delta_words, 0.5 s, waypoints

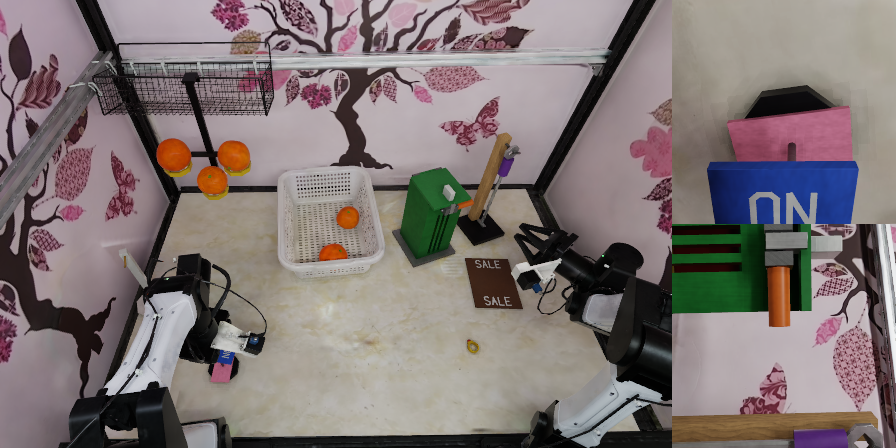R 408 665 541, -65 -1 76, -1 -100 -1, 34. L -254 775 327, 0 100 4, -18 4 -98, 41. Camera 873, 0 76 65, 100 1 0

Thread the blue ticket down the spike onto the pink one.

R right 0 tipaway 0 open 1 L left 4 down 8 near 1 tipaway 1 close 11
